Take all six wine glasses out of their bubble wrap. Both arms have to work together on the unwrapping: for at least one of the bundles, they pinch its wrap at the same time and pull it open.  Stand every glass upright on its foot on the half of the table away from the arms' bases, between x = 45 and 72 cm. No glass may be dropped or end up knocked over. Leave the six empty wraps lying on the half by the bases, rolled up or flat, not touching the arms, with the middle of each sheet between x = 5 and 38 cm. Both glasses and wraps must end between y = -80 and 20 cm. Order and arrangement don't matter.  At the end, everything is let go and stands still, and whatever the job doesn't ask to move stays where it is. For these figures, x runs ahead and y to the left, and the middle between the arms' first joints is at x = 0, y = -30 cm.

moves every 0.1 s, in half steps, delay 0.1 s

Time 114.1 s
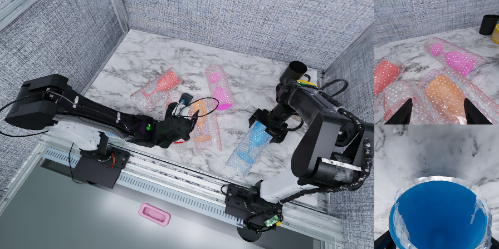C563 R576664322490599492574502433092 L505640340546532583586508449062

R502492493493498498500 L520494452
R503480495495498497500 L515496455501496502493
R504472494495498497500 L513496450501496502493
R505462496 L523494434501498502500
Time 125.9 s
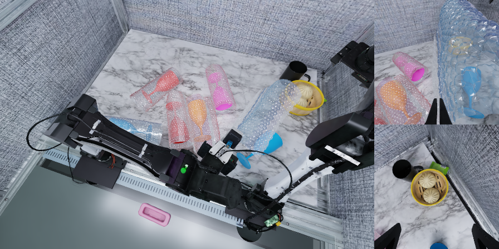C563 R630605350534587537564507423092 L535620302557527578579508439002

L500454500495500485500
L500454500495500485500
L500454500495498485500
L500454500495498485500
L500454500495498485500
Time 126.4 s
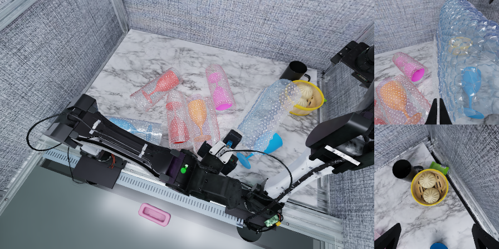C563 R630605350534587537564507423092 L535620302557526578579508439001

L500456500495500485500
L500456500495500485500
L500456500495500485500
L498456501496498487500
L498456501496498487500
L498456501496498487500
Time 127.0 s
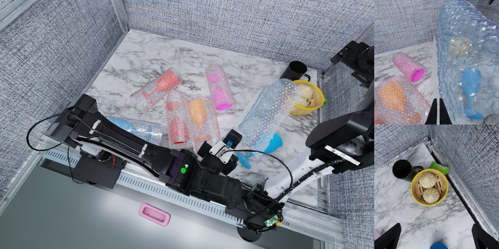C563 R630605350534587537564507423092 L535620302557526578579508439001

L498456501496500487500
L498456501496500487500
L498456501495498485500
L498456501495498485500
L498456501493498485500
L499456503493500485500
R481520485494500506500 L480438515495498485500
R461538470487502513500 L461420529494498483500
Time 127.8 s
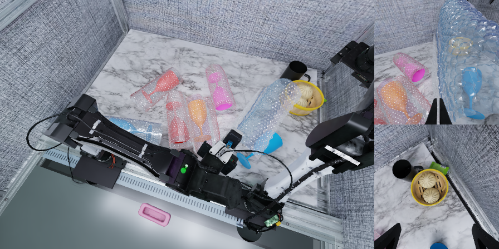C563 R630605350534587537564507423092 L535620302557526578579508439001

R444554455481504521500 L444406541494496481500
R450530462488504514500 L453416538494496483500
R442520458490504514500 L450428541495496485500
R435522454490504516500 L445444545497496490500
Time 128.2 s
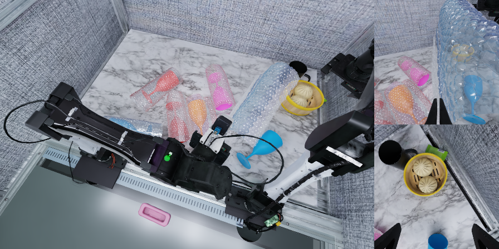C563 R626614346528592528562505422092 L528610306558524578580502440001

R425536444485504519500 L433444553498496492500
R440526456488504516500 L450444541497496490500
R438530457489504518500 L446446542496498489500
R433536454488504521500 L443458544495498491500
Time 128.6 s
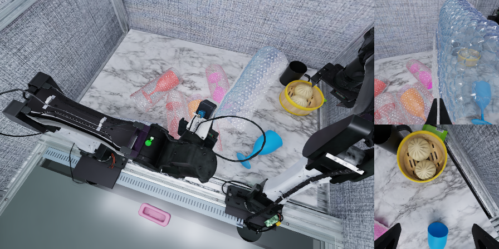C563 R618620340522595520561503421092 L520604313556523580582500443001

R422546445485504524500 L431464554496496493500
R436530458491502518500 L450460541493498490500
R435530456489504518500 L448466540493500490500
R434534452490504520500 L444478541492500494500
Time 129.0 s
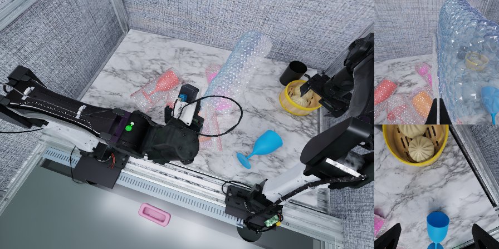C563 R611627334514598513559502420092 L511600321553521582584498446001

R424544447486506523500 L430484550492500496500
R438532457489504518500 L448478535491502492500
R438530459489504518500 L446480534491502492500
R435534456489504518500 L444488535492502494500
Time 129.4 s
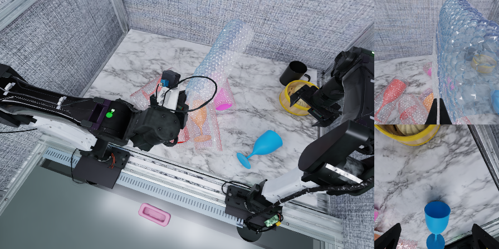C563 R603634328506600505558501418092 L501598328551522583586496449001

R426546446486506521500 L430496544492500496500
R438534457489504518500 L445490532494502494500
R440532458489506518500 L446488528494502494500
R437536455489506518500 L442492529494502494500
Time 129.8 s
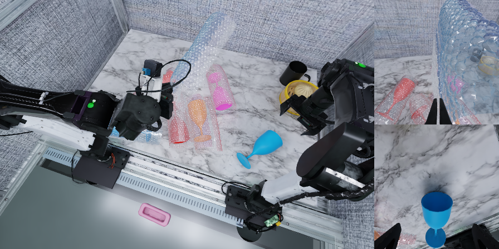C563 R596641322499600499557500418092 L491598335548523584587494452001

R425546444486506521500 L430498537492500494500
R437532455489504518500 L446494528494502494500
R457514472494504513500 L447492525494502494500
R474498485498504507500 L445498526494502496500
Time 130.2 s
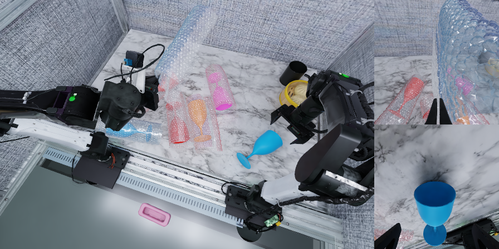C563 R589648316492599492556498417092 L480598341545524586589492455001

R479496486498504507500 L431500533494500496500
R478494484498502507500 L446496522496504493500
R479494481498502507500 L449494518496504493500
R479494481497502505500 L448498521496504493500
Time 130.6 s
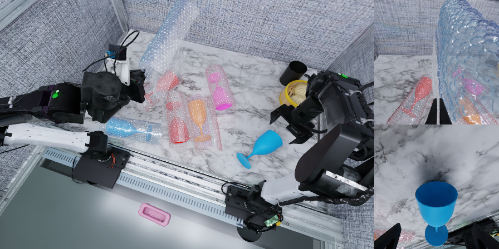C563 R589649317492599493555499416092 L469598347541524588591490460001

R479494481497502505500 L433500528494502494500
R479496481497502505500 L453500517496506493500
R479496481496500506500 L457498510496508493500
R479496481496500506500 L452496509497508490500
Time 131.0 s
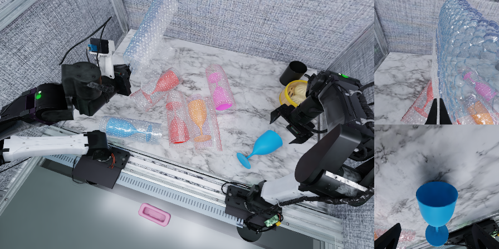C563 R589648317492599493554499416092 L457599352536525590593487466001

R479496480496500506500 L438502518498504492500
R479496480496500506500 L459496509499508492500
R479496480496500506500 L465498503499512492500
R479496480496500508500 L466500500499514492500
